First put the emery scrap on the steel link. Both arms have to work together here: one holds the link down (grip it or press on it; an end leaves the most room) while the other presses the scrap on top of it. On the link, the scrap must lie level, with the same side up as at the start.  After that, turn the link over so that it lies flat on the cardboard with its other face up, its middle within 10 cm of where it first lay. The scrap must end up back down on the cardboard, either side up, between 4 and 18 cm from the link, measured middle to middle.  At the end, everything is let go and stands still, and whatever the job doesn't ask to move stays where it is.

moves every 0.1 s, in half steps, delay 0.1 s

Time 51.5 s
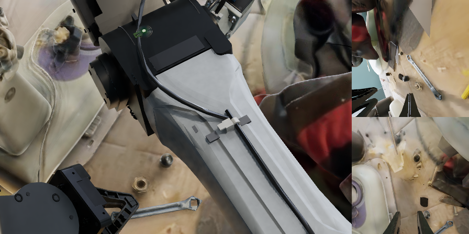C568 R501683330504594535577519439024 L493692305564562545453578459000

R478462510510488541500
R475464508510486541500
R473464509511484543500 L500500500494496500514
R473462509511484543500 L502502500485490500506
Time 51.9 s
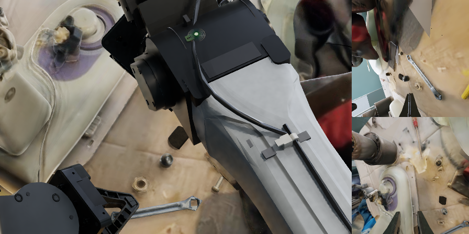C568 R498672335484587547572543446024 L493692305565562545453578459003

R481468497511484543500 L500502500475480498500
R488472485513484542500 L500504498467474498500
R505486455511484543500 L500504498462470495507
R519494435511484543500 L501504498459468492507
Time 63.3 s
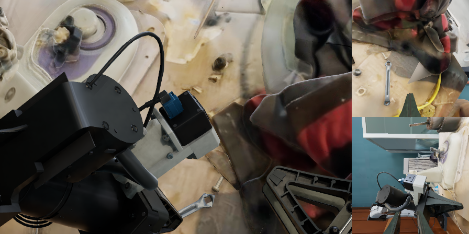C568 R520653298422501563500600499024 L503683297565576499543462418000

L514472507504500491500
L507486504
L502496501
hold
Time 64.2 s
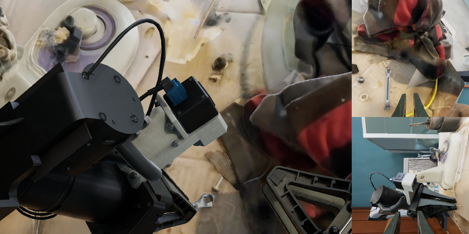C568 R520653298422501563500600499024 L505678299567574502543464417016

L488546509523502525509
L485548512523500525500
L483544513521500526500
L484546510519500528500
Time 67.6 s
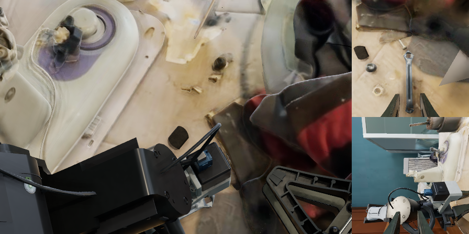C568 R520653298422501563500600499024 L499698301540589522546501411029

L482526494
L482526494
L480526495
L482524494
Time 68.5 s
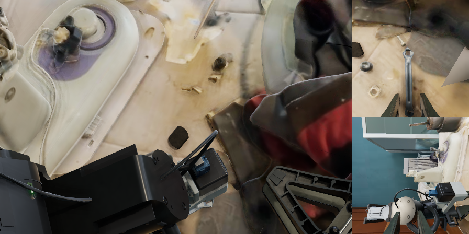C568 R520653298422501563500600499024 L498701300540589522546501411029

L484514496
L484514496
L484514496
L484514496
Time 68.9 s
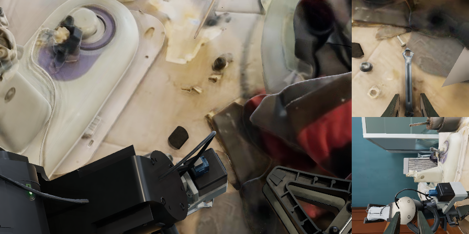C568 R520653298422501563500600498024 L498701300541589522546501411029

L484514496
L484514496
L484514496497498505500
L484514496497498505500
L484514496
L484514496497498505495
L484514496497498505495
L485514498497498505494
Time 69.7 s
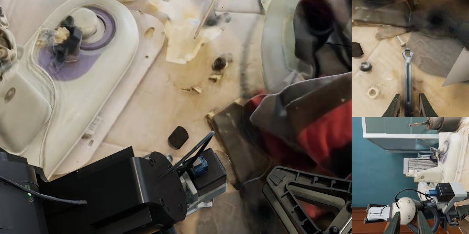C568 R520653298422501563500600498024 L498701300541588522547501412025

L485514498497498505494
L485514498497498505494
L487514497497500505494
L487514497497500505494
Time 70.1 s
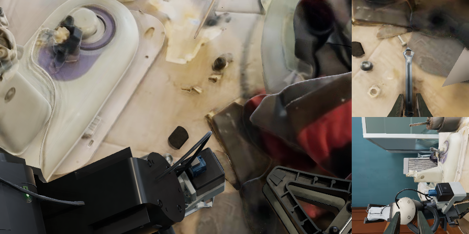C568 R520653298422501563500600498024 L498701300541588523547501412018

L489514497497500505494
L488512495497500505495
L490514494497500505495
L490514494497500505495
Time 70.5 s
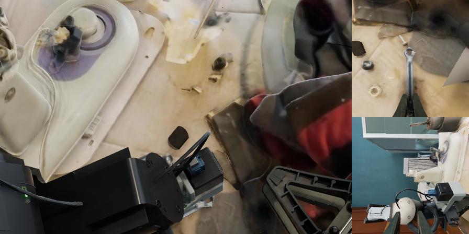C568 R520653298422501563500600498024 L498701300541588523548501412010

L490512494497500505495
L491512496497500505495
L491512496497500505495
L491512496497502505507
L493512496497502505500
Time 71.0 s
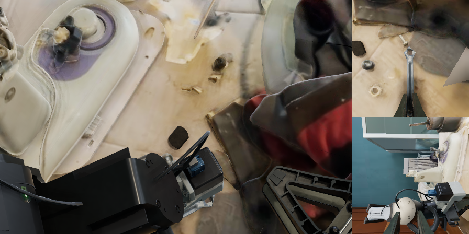C568 R520653298422501563500600498024 L498701300541588524548501412009

L492512494497502505500
L492512494
L493512496
L493510498
L493510498
L493510496
L495510495
L493510498
L493510498
L493510498
L495510495
L495510495
L493510496
L496504499
L498500499
L501492498
L504486499498500500500
L509478502
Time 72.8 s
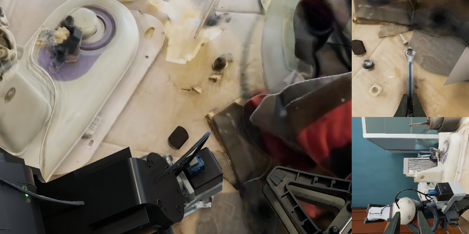C568 R520653298422501563500600498024 L497701300540589523548501412009

L513468503501500496500
L517458502500502494500
L521446503501502489500
L521440503501502489500
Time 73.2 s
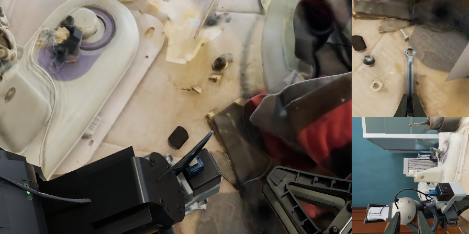C568 R520653298422501563500600498024 L496701300537590522548502412009

L526434504501502489500
L533434506502502485500
L544436510505502480500
L546436511505502478500
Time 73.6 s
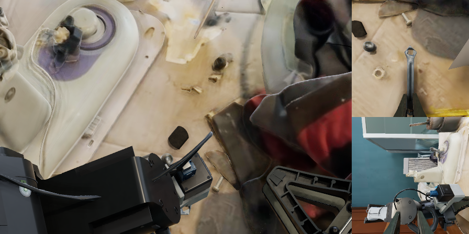C568 R520653298422501563500600498024 L492701299531593520547504412009

L546436511505500478500
L548436511504500476500
L548436511506500476500
L544442510505500478500
L531458507504500484500
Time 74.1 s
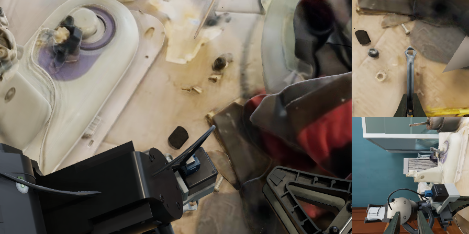C568 R520653298422501563500600498024 L495697299535591521547502412009

L517480504502500491500
L507494502
L504498501
hold
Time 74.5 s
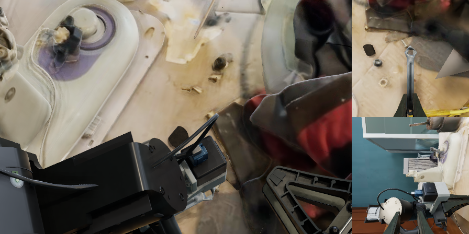C568 R520653298422501563500600498024 L497693300539589522547501412009

hold
L502482500
L502464500
L503456497493494489500
L507456496484488477500
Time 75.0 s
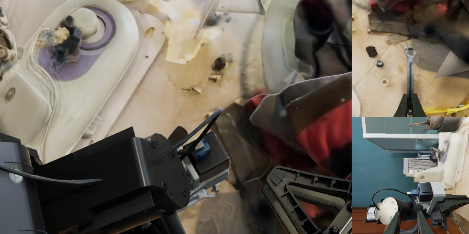C568 R520653298422501563500600498024 L499689300541588522548500412009

L506466490476484471500
L502476491472480470500
L492490484466480473500
L487500483465480474500
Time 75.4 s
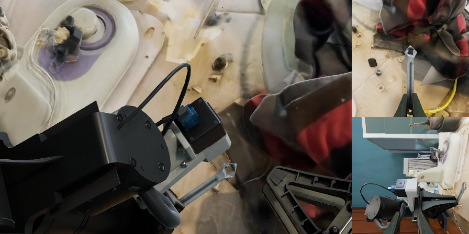C568 R520653298422501563500600498024 L502680300556581519552483416009

L489500482464480472500
L489498480463480474500
L489498480463480474500
L491498482463480474500
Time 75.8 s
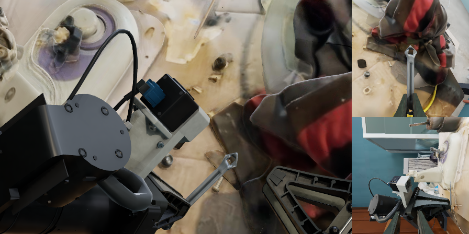C568 R520653298422501563500600498024 L504675299570570514554461426009

L490500484461480475500
L490502486461478475500
L490504486461478475500
L490504486461480475500
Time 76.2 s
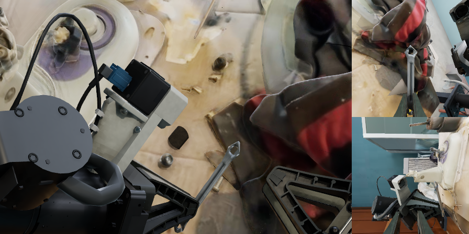C568 R520653298422501563500600498024 L506669297582555512550439438009

L490506486461480475500
L490506484461480477500
L490508486461480477500
L492506485461480477500
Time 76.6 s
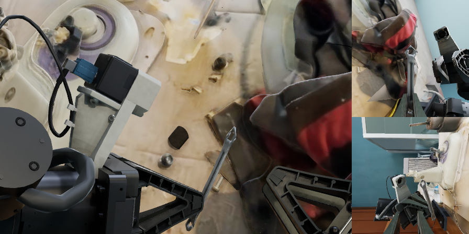C568 R520653298422501563500600498024 L508663296591539513540420454009

L495508487461480477500
L494510491461478477500
L495512495462476479500
L495520497462474481500
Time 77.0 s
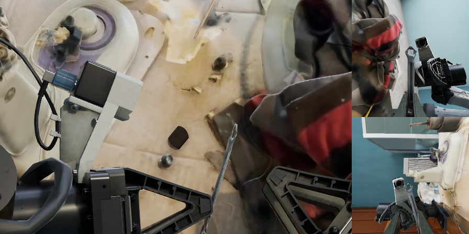C568 R520653298422501563500600498024 L509655293597519515523407471009

L496526501463474483500
L495528503461474483500
L498530509464474487500
L502532510468476487500
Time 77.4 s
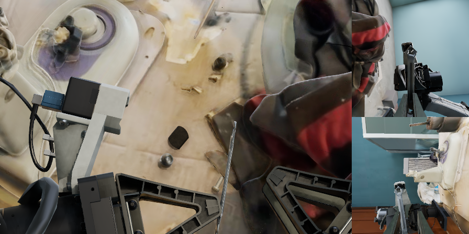C568 R520653298422501563500600498024 L511650292598503521506401488009

L506540515477482498500
L506548517485486508500
L508542515492490510500
L511530512496494507500
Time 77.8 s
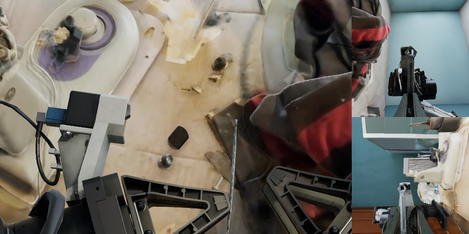C568 R520653298422501563500600498024 L512651293596500528501400498009

L517522510497496505500
L515516509497496505500
L508518506497496505500
L503520505500496506500
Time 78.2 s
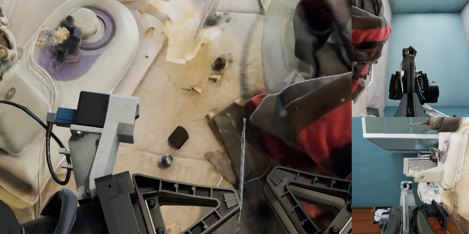C568 R520653298422501563500600498024 L514651293596500529501400500009

L502524508500496506500
L502524508500496506500
L501524506500496506500
L501516504500496506500
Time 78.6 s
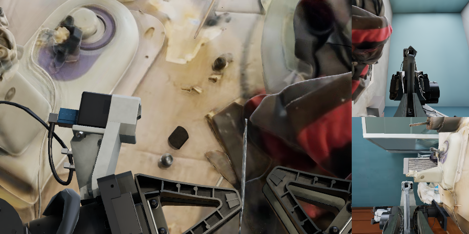C568 R520653298422501563500600498024 L515652293596501529502400500009

L499510504
L500506502
L500506500
L500506500
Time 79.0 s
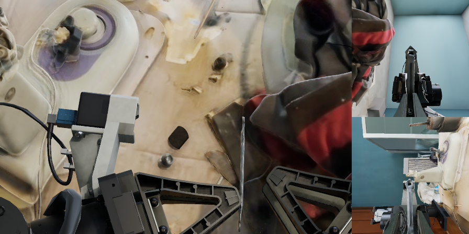C568 R520653298422501563500600498024 L515653294595503531503400500009

L501504498
hold
hold
hold
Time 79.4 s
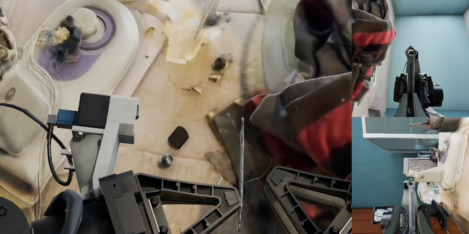C568 R520653298422501563500600498024 L515654294595504531504400500009

hold
R492504508502498500500
R485506514504496501500
R480506518506494500500
R482500517506494500500
R477490514506494500500
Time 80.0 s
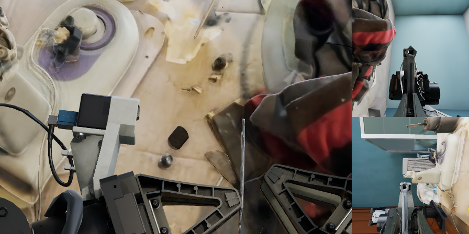C568 R520656299422501562500600498024 L515654294595503531503400500009

R475482515508496500500
R474480513508496500500
R477480514508498500500
R477480516508500500500
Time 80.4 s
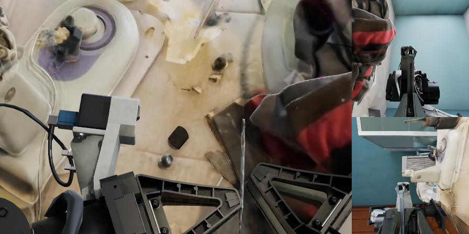C568 R517657300420502560500600498024 L515654294595503531504400500009

R481480515508500500500
R485480512508500500500
R486480510508498500500
R486480510508498500500
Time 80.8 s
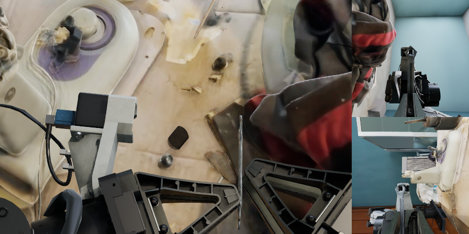C568 R516657301421502561500600498024 L515654295595503532504400500009

R486480510508498500495
R486482510508498500495
R487484505506498500494 L501500496
R488488501504496499494 L502500493
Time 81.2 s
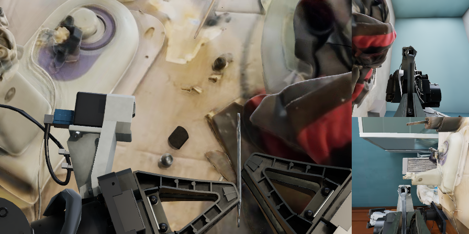C568 R516656302422501562500600499019 L514654295594503534504400500009

R491490498504496499494 L502500493500506500500
R493494498504496499494 L502500491500506500500
R495496495502496500495 L502500491500506500500
R495500495500496500495 L502500491500506500500
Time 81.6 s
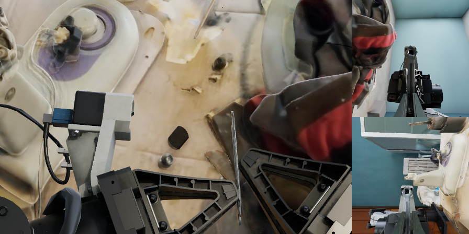C568 R516655303422500562500600501009 L514654296594504534504400500009

R497500495500496500495 L502498491500506498500
R497502495 L502498493
R497504495
R497504495
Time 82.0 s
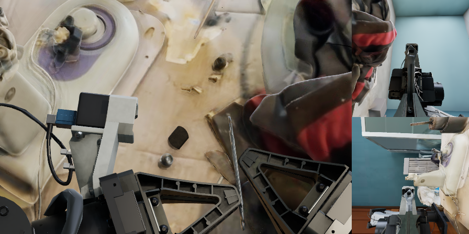C568 R516654303422499562500600502000 L515654295595504532504400501009

R497504495
R497504495
R497504495
R497504497
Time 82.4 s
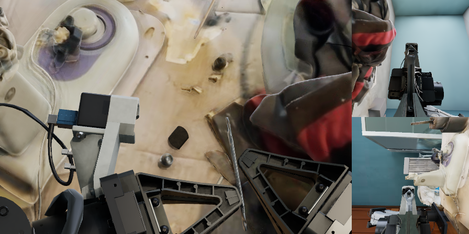C568 R515654303421499562500600502000 L515654295595503531503400500009

R499504496
R499504496
R499504496
R499504496
R500504498
R500504498
R500504498
R500504498
R500504498
hold
R500504498
hold
R500504498500500500530
R500504498498500500530
R500500498500500500516 L499506502
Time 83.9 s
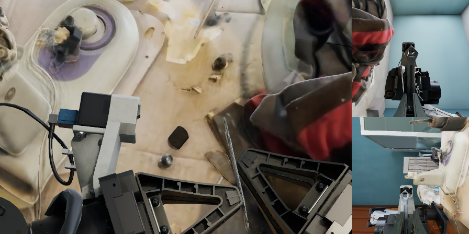C568 R515656302421500561500600500029 L515653294595501530501400500009

R500490500 L499510502
R500490500 L499510502
R500490500 L499508502
R499490504 L499504504
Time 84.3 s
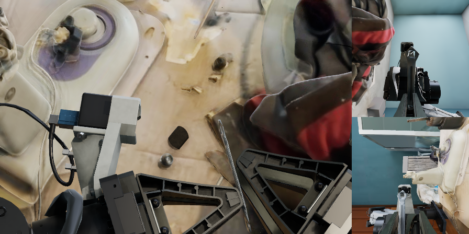C568 R514656301419500559500600500029 L515654294595503530503400501009

R507490513502508500500 L497498505
R509490520502512500500 L497498505
R506490523504512499500 L497498505
R507492529502512500500 L497498505
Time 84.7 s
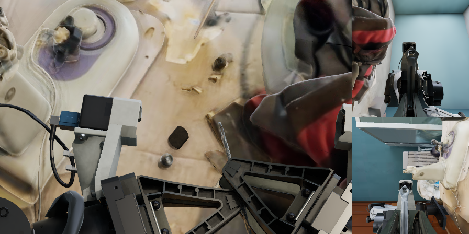C568 R511655300417500556500600500029 L515654294595504530504400501009

R506492532502514500500 L497498505
R510492532502514500500 L499496504
R517494535502516500500 L499498502
R521496536500518500500 L499496502
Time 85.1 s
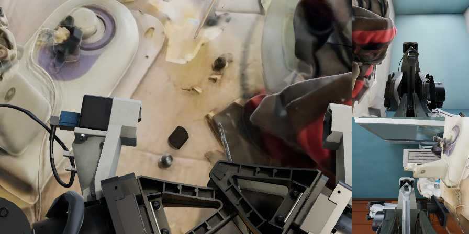C568 R509655299416500554500600501029 L515654294595504530504400501009

R521496536500518500500 L499498502
R521496536500518500500 L499498502
R521496536500518500500
R520500532500516500500
R518504524500514500500
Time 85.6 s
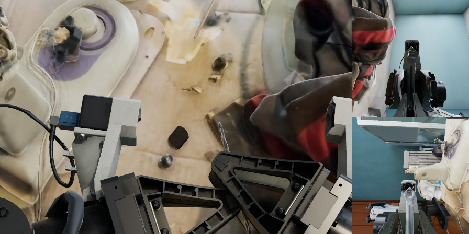C568 R510654301417499556500600502029 L515654294595503530503400501009

R514504515498508500500
R508500508
R505498505
R505500503
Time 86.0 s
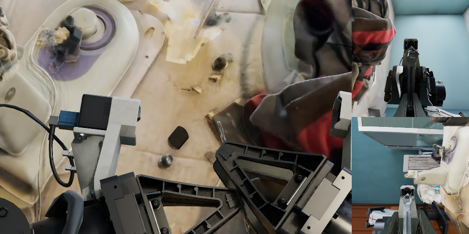C568 R511654303419499559500600502029 L515654294595503530503400501009

R504500501
hold
hold
hold
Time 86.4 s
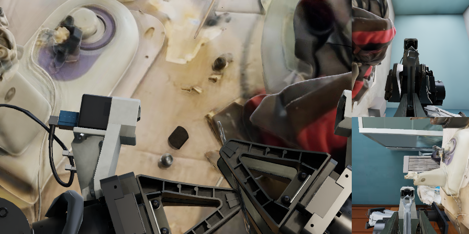C568 R512654304420500560500600501029 L515654294595503530503400501009

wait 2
R500496498
R500496498
R497496497
R497496497
R497496497
R497496497502500500495
R497496497500500500495
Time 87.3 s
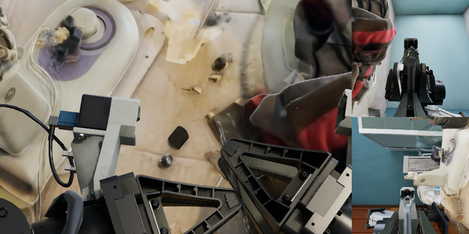C568 R512654304420500560501600501028 L515654294595503530503400501009

R497496497500500500494
R497494497502500500494
R499494496502500500494
R499494496502500500494
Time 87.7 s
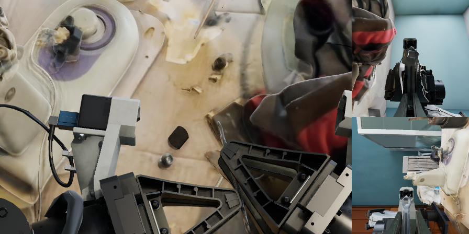C568 R512655304420500560501600500020 L515654294595503530503400501009

R500494498502500500494
R500498498502500500494
R500500500502500500495
R500502500500500500495
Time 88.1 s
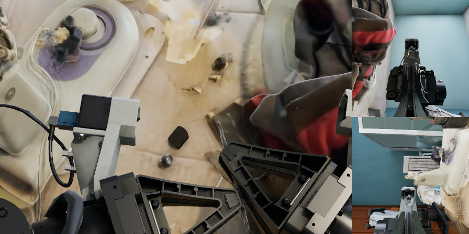C568 R512654304420500560501600501011 L515654294595503530503400501009

R500502500500500500495
R500502500500500500495
R500500500500500500495
R500502500500500500507
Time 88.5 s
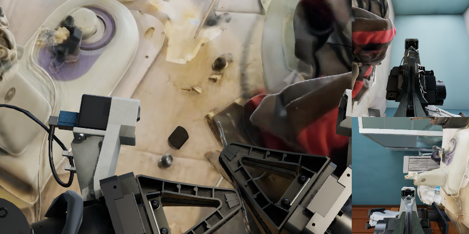C568 R512654304420500560501600501010 L515654294595503530503400501009

hold
hold
hold
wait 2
L500500500500500500522
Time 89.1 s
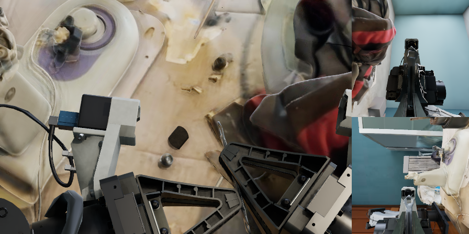C568 R512654304420500560501600501010 L515654294595503530503400501009

L500500500500500500522
L500500500500500500512
hold
hold
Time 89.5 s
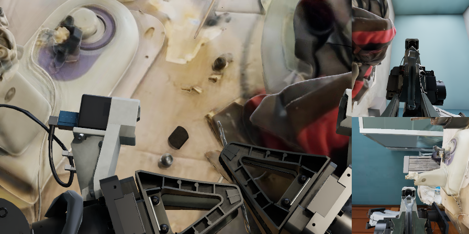C568 R512654304420500560500600501010 L515654294595503530503400501030

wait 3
L492500492
L482500484
L461496469503500503500
L447494460
R500504500501500496500 L433486463507498513500
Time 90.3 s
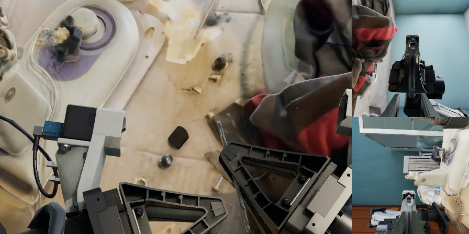C568 R512654304420500560500600501010 L510654290596504529504400501030

R498506500499502490500 L427484473513496519500
R498506500501502487500 L429472481517496516500
R496494501508504482500 L427470489518496516500
R492482502513504476500 L423480497518498522500
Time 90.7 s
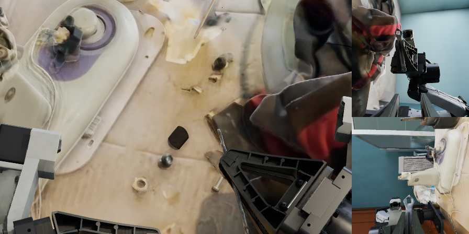C568 R512659304421507561505600496010 L498652285595513529515401497030

R490476502516504473500 L426478502518498522500
R487470507521502470500 L429466506519500518500
R488472509522504466500 L430454509520500514500
R488474509521504468500 L438452509517500510500
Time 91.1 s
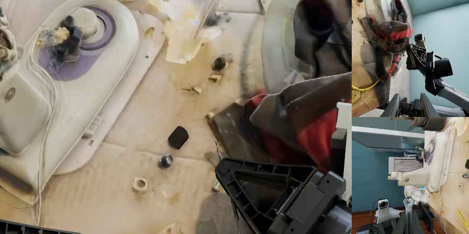C568 R511662303423519561519598493010 L483653285591527531531406490030

R490474511524504463500 L441454511517500510500
R489476513520506458500 L439458513517500512500
R489478513521506453500 L448460515515500511500
R490474517525506450500 L461462510514502507500
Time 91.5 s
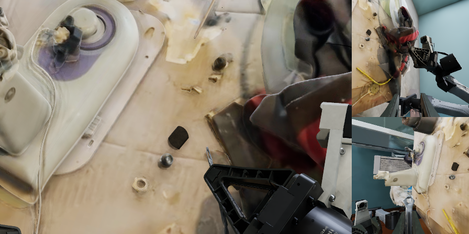C568 R509665302429534562539592493010 L472650287588534533540410484030

R492476518524508449500 L480470503509504502500
R492478518522508449500 L491476498506504500500
R494478518522508449500 L497478497
R497478519520510450500 L499478496
